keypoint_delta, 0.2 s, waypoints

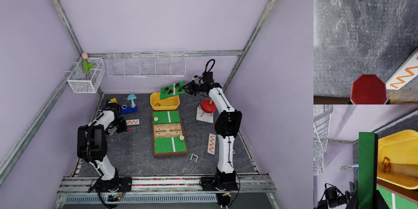R 192 656 692, -79 44 42, 47 88 -3, 18. L -225 821 450, 25 96 12, -33 -3 94, 20. Camera 877, -1 77 64, 100 1 0

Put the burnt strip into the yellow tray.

R500504501507516499490485499 L506501497517499471504496509
